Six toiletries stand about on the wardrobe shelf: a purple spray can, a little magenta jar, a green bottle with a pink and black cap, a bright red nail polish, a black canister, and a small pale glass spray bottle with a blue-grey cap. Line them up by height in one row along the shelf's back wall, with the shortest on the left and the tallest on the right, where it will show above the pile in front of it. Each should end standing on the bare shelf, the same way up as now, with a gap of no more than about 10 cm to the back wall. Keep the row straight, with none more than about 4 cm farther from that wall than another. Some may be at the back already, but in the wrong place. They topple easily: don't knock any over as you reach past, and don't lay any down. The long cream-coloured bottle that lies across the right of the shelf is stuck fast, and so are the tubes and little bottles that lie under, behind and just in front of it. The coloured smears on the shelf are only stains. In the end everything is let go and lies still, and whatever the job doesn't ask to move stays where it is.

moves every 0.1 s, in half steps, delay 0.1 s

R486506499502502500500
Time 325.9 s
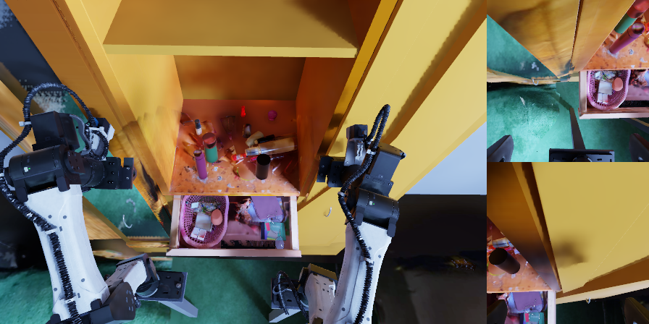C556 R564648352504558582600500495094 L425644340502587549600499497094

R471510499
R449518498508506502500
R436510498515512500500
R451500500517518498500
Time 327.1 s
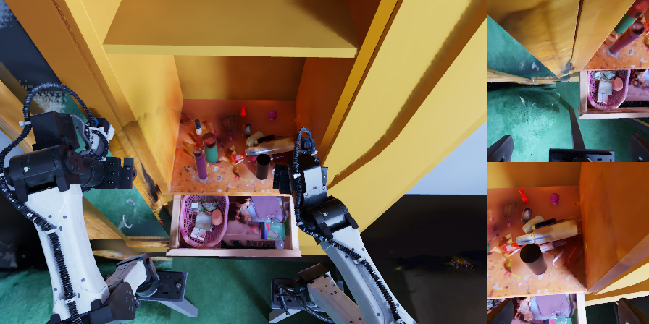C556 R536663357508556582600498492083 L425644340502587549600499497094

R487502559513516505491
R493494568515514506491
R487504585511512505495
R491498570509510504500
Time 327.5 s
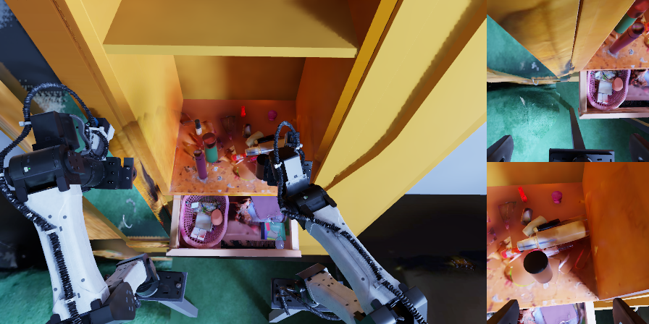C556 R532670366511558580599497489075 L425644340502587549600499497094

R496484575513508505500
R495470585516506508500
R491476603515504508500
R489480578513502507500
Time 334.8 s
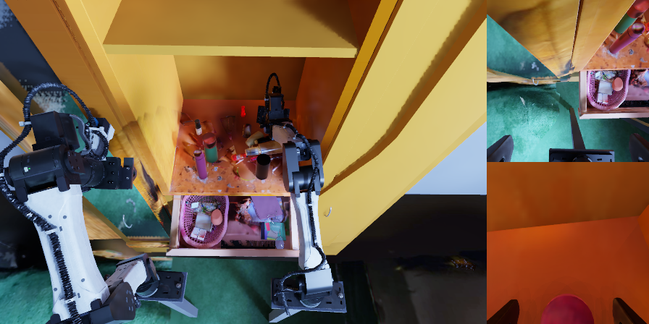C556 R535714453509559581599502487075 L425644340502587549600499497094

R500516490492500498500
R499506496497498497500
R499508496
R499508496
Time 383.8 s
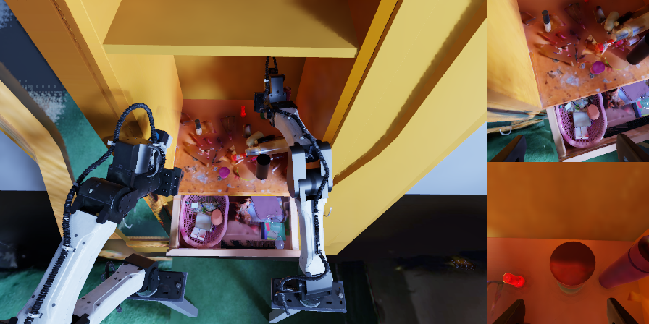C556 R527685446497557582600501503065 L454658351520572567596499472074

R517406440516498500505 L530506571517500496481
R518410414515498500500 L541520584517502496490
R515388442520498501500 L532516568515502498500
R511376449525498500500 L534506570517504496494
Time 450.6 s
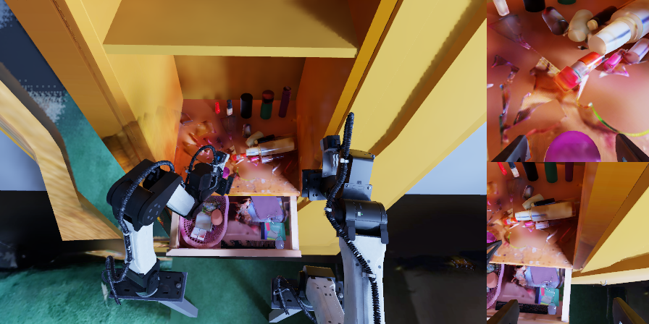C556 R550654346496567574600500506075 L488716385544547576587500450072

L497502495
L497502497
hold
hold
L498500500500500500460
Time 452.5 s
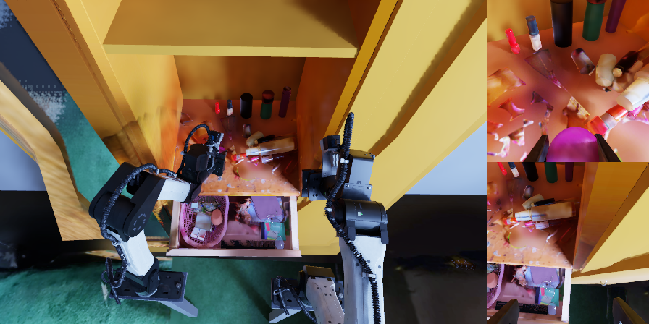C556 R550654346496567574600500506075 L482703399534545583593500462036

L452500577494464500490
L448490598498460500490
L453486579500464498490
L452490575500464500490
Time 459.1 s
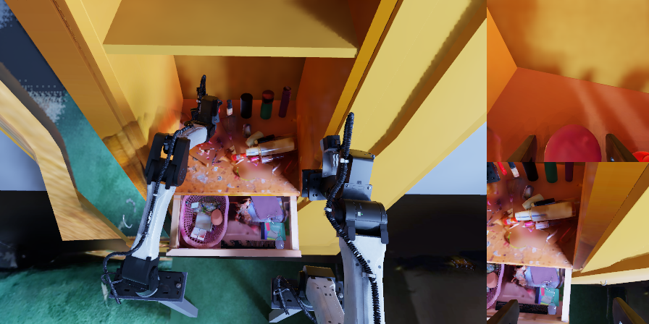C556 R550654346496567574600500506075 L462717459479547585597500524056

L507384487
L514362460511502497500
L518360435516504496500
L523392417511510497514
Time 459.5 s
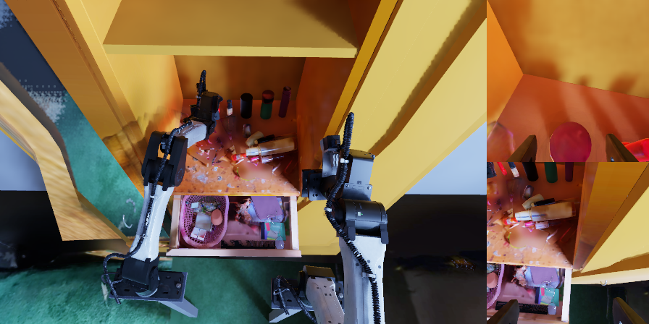C556 R550654346496567574600500506075 L463706453481548585598500522056

L532414423511518497514
L532434438509520498508
L534418447504526499515
L539392452502532499515
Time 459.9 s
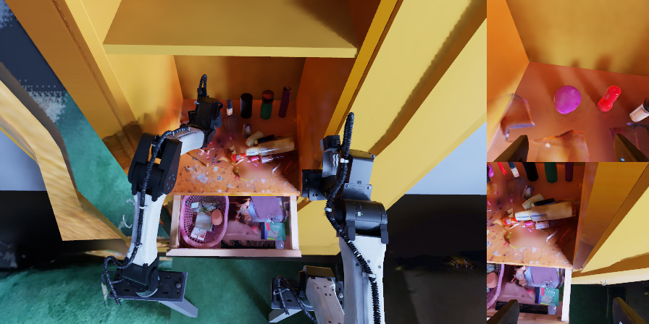C556 R550654346496567574600500506075 L467701440487549586599501514076

L547364452502538499518
L555358446502540500510
L561374439498542501506
L563396431491544504500
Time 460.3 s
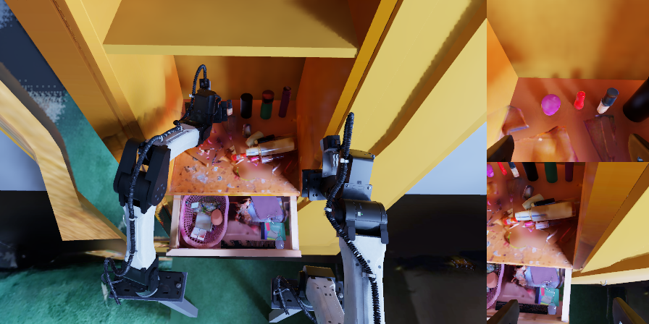C556 R550654346496567574600500506075 L474680434504546589600498497093

L556416434488542505500
L548418440490538506500
L533432461495526503500
L520440476500516500500
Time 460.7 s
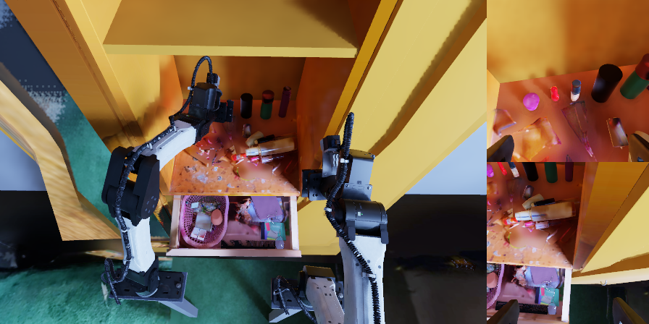C556 R550654346496567574600500506075 L481674426516551584598500481093

L511450488502510499500
L506454493502506499500
L503450495505504497500
L503446497507504498500
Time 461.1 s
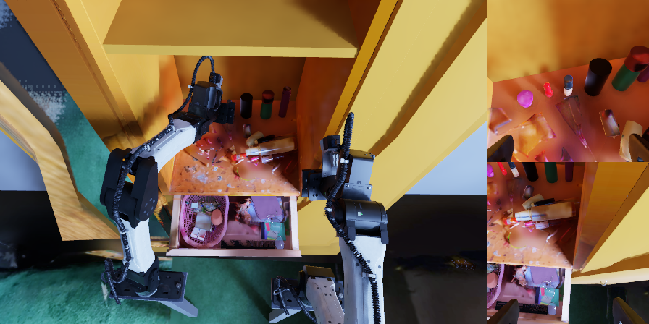C556 R550654346496567574600500506075 L482673425520554582597500477093

L502446499507504498500
L502446499509502498500
L502444499509502496500
L502444500509502496500
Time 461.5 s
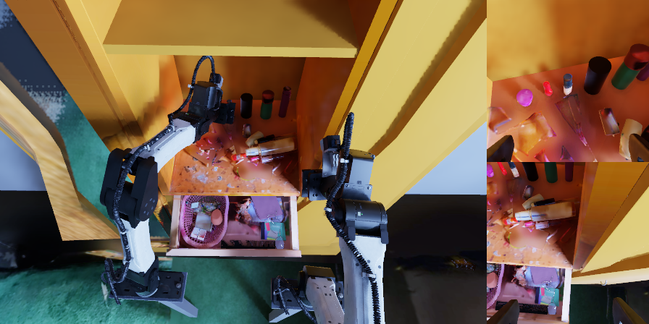C556 R550654346496567574600500506075 L482674424520554582597500476093

L502444500509502496500
L502444500509502496500
L502444500509502496500
L502444500509502496500
L502448499509502496500
L500460498507502498500
L500482498
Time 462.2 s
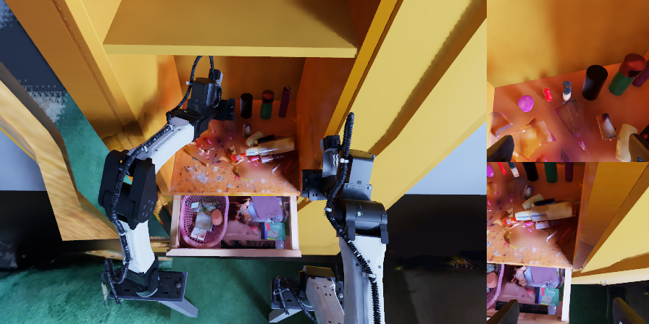C556 R550654346496567574600500506075 L483667424521550584597500476093

hold
L500506500
L500506500
L500504500
L500504500
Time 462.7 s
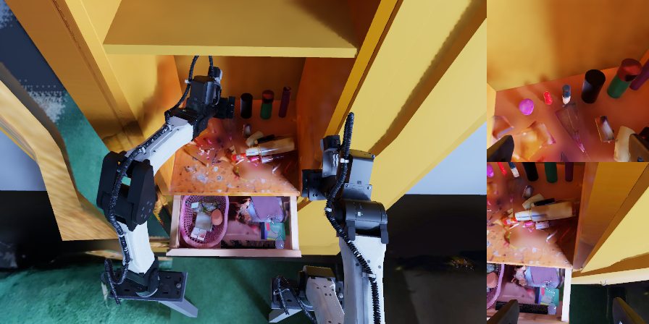C556 R550654346496567574600500506075 L483666424522550584597500475093

hold
hold
hold
hold
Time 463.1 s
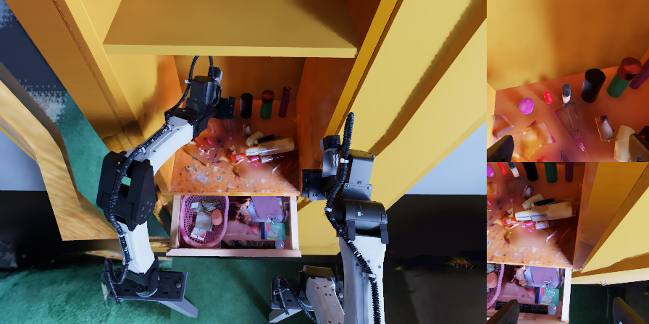C556 R550654346496567574600500506075 L483666424522550584597500475093

hold
hold
L500504502
L500504502
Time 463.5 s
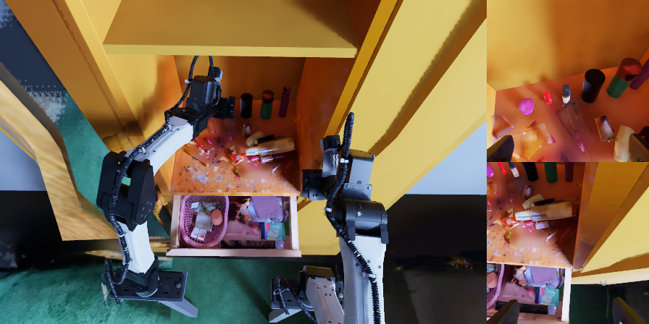C556 R550654346496567574600500506075 L483666424522550584597500475093

L500504502
L500504502
L500506502
L500506502
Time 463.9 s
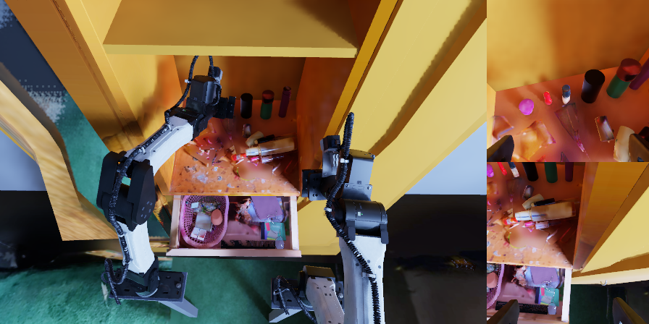C556 R550654346496567574600500506075 L483666424522550584597500475093

L500506500
done
